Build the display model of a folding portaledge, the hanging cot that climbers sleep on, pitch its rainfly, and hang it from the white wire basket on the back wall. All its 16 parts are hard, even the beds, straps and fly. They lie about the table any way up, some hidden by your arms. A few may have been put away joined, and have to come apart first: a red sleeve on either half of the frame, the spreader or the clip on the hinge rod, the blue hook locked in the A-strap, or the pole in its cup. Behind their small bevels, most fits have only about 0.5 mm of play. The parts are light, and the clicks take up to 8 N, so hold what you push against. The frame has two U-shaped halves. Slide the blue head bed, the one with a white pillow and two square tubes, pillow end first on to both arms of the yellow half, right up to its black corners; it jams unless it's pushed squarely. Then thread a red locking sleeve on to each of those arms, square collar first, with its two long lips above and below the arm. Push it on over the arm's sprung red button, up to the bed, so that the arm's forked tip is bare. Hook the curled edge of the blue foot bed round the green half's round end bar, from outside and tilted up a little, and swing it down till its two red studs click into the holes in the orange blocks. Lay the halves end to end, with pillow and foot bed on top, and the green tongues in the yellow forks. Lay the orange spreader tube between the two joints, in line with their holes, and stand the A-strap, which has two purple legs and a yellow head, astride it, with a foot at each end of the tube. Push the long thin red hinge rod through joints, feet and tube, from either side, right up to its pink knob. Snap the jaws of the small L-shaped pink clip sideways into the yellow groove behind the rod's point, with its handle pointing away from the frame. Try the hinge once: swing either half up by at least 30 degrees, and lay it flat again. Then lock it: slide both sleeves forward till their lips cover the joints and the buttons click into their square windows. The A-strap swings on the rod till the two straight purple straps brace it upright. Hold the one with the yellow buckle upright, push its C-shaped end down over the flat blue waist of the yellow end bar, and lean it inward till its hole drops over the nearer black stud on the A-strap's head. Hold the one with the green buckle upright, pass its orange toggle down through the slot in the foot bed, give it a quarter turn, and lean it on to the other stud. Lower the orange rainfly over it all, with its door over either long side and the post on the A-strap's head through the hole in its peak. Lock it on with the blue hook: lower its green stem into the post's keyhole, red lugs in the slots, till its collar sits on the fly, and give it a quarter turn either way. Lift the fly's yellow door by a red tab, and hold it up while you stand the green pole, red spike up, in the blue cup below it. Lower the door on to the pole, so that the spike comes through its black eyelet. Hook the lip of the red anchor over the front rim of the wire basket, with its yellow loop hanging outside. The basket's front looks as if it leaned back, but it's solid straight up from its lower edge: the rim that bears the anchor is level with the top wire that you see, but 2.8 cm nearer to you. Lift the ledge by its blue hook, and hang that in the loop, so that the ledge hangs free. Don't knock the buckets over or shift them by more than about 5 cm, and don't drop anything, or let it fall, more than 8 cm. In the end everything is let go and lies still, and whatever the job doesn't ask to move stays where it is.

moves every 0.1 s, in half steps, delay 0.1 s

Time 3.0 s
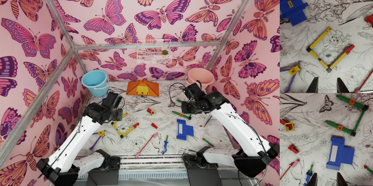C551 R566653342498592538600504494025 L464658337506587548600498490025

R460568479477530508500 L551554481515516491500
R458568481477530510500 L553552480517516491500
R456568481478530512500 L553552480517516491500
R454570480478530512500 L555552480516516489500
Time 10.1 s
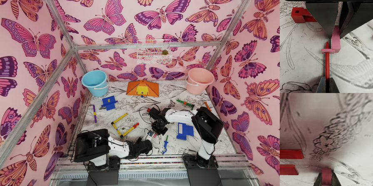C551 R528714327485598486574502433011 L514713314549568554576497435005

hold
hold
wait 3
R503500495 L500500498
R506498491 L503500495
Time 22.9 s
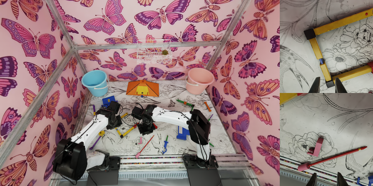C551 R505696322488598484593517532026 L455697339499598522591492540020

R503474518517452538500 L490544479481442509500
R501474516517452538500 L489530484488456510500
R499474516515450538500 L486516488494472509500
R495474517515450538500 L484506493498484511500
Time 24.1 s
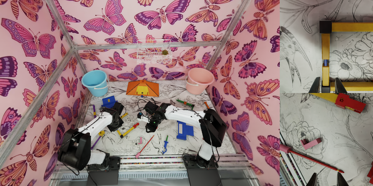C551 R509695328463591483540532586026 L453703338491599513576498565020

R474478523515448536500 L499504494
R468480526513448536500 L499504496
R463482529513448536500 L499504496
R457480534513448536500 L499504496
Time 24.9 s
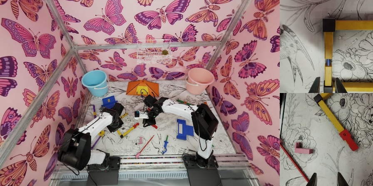C551 R501693338451583474487522597026 L453704337490599511576500565020

R466480524508450533500
R468482524506448531500
R469484522506448531500
R471494519504450532500
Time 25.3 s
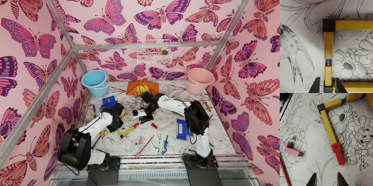C551 R495693343448579468462512592026 L453704337490599511576500565020

R477506516503450530500
R485522507498464523500
R494528499495476517500
R501526492494486513500
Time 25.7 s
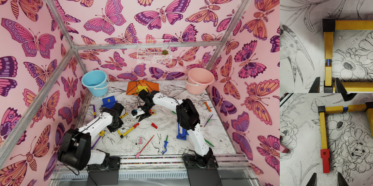C551 R491697348448576461442503581026 L453704337490599511576500565020

R499520494494492511500
R497520496492496510500
R498520498492498510500
R498520498491500508500
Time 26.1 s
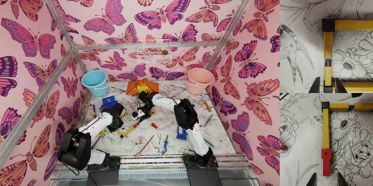C551 R491701347449575459438501578026 L453704337491599511576500565020

R498516498491500508500
R498514498491502508500
R498516498491502508500
R500512498489502508500
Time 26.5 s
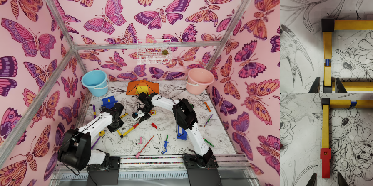C551 R491704347449575459437500578026 L453704337491599512576499565020

R498506498489502508500
R500500498489502506500
R500498498491502506500
R499498496491502506500
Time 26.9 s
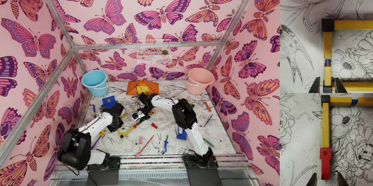C551 R491705347449575458437500577026 L453704337491599512576499565020

R500498498491502506500
R500498498491502506500
R502500498492500503500
hold
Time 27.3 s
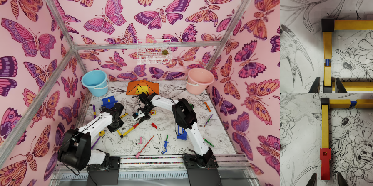C551 R491705347447573457437501578026 L453704337491599512576499565020

R499498496
R499496496
R487506486496500501508 L496516503
R480516477494500501508 L495532505
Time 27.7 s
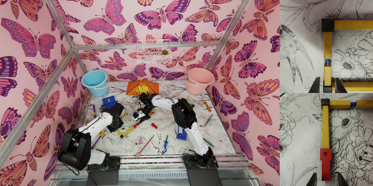C551 R491706347446571455437501578028 L453704337491599512576499565020

R475522474494502503505 L495540507502500500500
R473526474494502501500 L496538511
R473524476 L496532513
R475518486 L499526514
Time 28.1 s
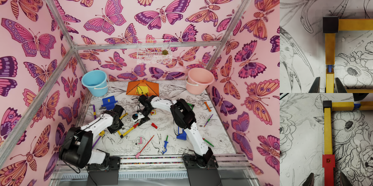C551 R489708344445570453437503578034 L452709336491599512576500565020

R480516489 L498524511
R482518491 L497522509
R484520489 L497522509
R483520487 L497522507
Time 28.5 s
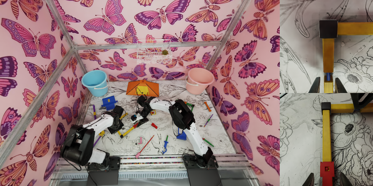C551 R487710343445569454438503578034 L452712337491599513576498564020

R483518487 L497520507
R486512490 L497514505
R491508494 L497510505
R493508495 L496506503
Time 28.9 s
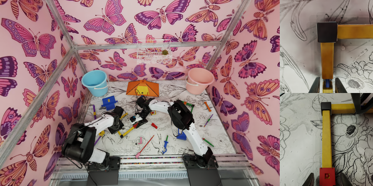C551 R485711342445569453438503578034 L452714338491599513577498564020

R495508495 L496506501
R495508495 L496506499
R495506495 L496506499
R497504496 L498506498
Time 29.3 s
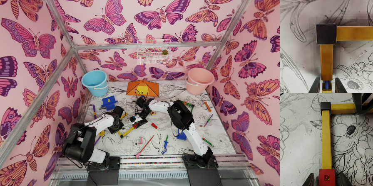C551 R485712342445569454438503578034 L452714338491599513576498565020

L500504498
hold
hold
hold
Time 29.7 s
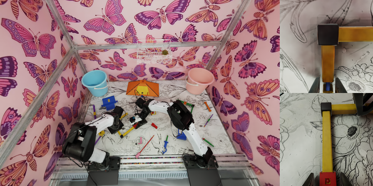C551 R484712341445569453438503578034 L452715338491599513576499565020

R500500502500500500481 L500500500500498500480
R500500502500500500481 L500500500500498500480
R500500502500500500490 L500500500500500500488
L500500500500498500488
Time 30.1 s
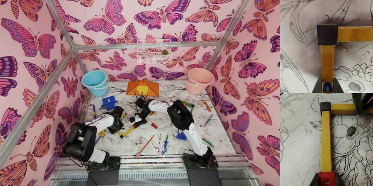C551 R484712341444569454438503578020 L452715338491599513576498564014

L500500500500498500488
hold
R502500502500500500506
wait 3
R507500505 L500500498
R512500512500502498500
R515502518502502498500 L497500492496498503490
R518504523503504495500 L494500487494498503490
R523506526503504495500 L491500485492498503490
R528506530503504495500 L491500485493500505490
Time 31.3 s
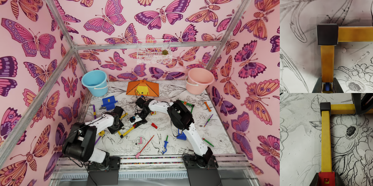C551 R484712342444569454438502578020 L452715338491599513576498565014

R529506527501504496500 L494500489494502503490
R528504521499502496500 L497500492496502503490
R526502520 L497500494
R527502517499500496500 L497500496498502502490
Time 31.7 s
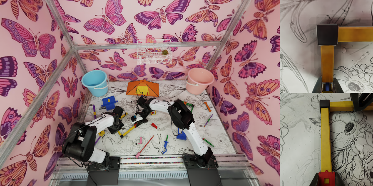C551 R486712343444568454438502578019 L452715338491599513575498566014

R527500517
R527500517
R523500514
R516500509
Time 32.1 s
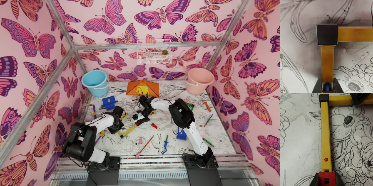C551 R489712346444568454438503579019 L452715338491599513575498566014

R511500504
R508500501
R506500501
R506500501
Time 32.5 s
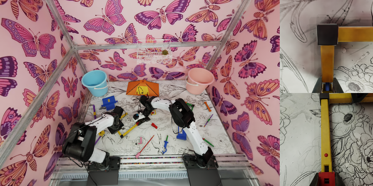C551 R490712347444568454438503579019 L452715338491599513575498566014

R506500501
R507500503
R506500501
R506500501
hold
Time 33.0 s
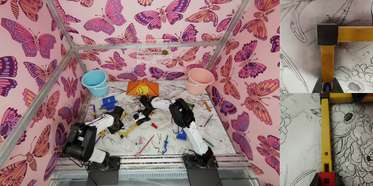C551 R491712347444569453438503578019 L452715338491599513576498565014

hold
hold
hold
hold
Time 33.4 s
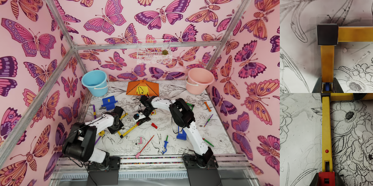C551 R491712347445569453438504578019 L452715338491599513576499565014

hold
R506500509
R515500518
R520472519
R516444520
R509406519503502504500
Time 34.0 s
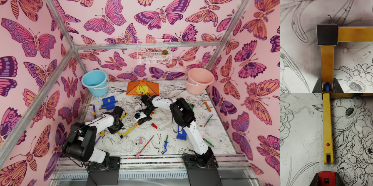C551 R494711348446569453439506579019 L452715338491599512576499565014

R505378517503506506500
R510390535505522505500
R516410554505536507500
R519438570505548507500
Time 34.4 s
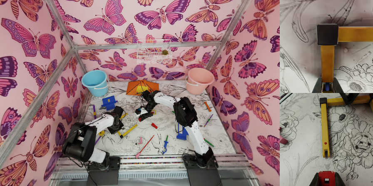C551 R496701352444569455442506582020 L451715338491599512576499565014

R520466578503552506500
R515478583505554505500
R508472588509554506500
R506464590512554510500
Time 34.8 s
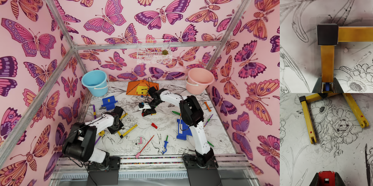C551 R502700361436570468465510593020 L451715338491599512576499565014

R505456595514556512500
R507454598516556511500
R510454600516558509500
R510454600516558509500
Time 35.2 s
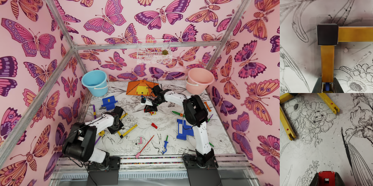C551 R506701371431571485491511599020 L451715338491599512576499565014

R512452599516558509500
R512450601516558509500
R516450603516558509500
R516458603518558509500
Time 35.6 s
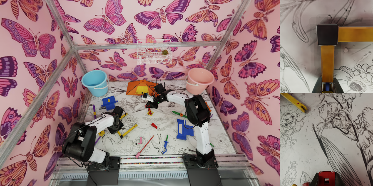C551 R510701383432573504517510598020 L451715338491599512576499565014

R518464602518558509500
R510488579518544509500
R503506560518530511500
R497522541516518509500
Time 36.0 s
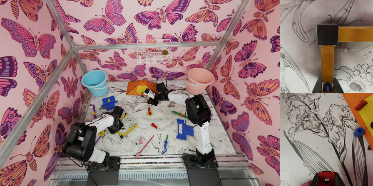C551 R514702393436573522540508591020 L451715338491599512576499565014

R494528534514512510500
R492522532514508508500
R491512530514506508500
R491504528514504510500
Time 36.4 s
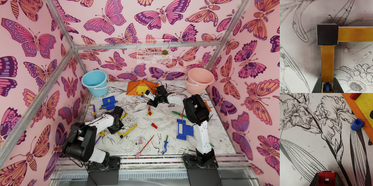C551 R515709394437573525545508589020 L451715338490599512576499565014

R490502526514504510500
R492504524514504508500
R492504522512504508500
R491504520512502508500
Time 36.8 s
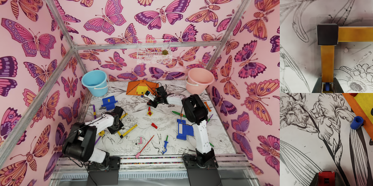C551 R514712395437573526545507589020 L451715338490599512576499565014

R491502520512502508500
R493500518512502508500
R495500515509502506500
R494500513509502506500
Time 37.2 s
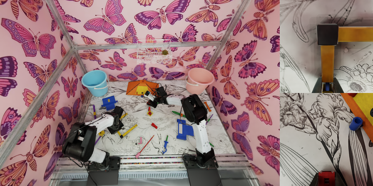C551 R514712396436572528545506589020 L451715338490599512576499565014

R496500511507502507500
R496500511507502505500
R496500511507502505500
R496498511505502505500
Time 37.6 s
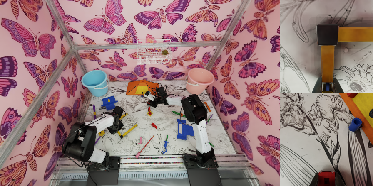C551 R514712396436571529545505589020 L451715338490599512576499565014

R497498509505502503500
R497498507
R498498502
hold
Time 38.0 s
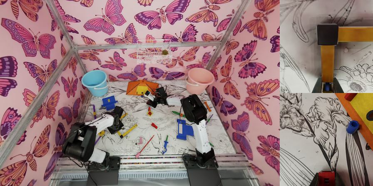C551 R513712397435569531546504589020 L451715338490599512576499565014

hold
hold
R500500500500500500515
R500498500500500500515
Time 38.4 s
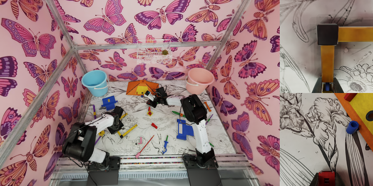C551 R513712397435569531546504589022 L451715338490599512576499565014

R500498500500500500510
R500496500
R500496500
R500496500
R498494502
R498494502
R517476491
R533458482500502500500
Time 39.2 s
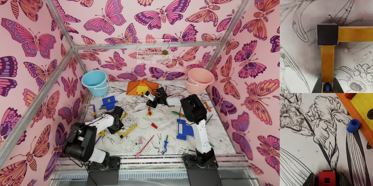C551 R514713397435569530546504589034 L451715338490599512576499565014

R531440470493514495500
R520426466486526492500
R501418471484534489500
R495424472481538487500
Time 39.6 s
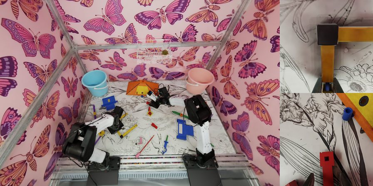C551 R519709393440573532554508584034 L451715338490599512576499565014

R492438469477542484500
R495440474477544484500
R500436478477548484500
R504432477479548483500
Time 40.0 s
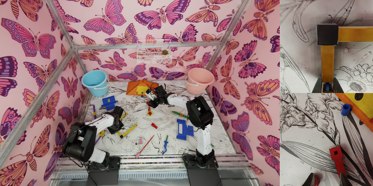C551 R517704389452582532569512571034 L451715338490599512576499565014

R506436477478548482500
R507442472478548482500
R509452470476548482500
R510468466476548480500
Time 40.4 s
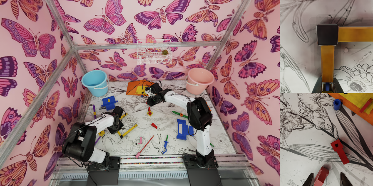C551 R516697387466588532584513553034 L451715338490599512576499565014

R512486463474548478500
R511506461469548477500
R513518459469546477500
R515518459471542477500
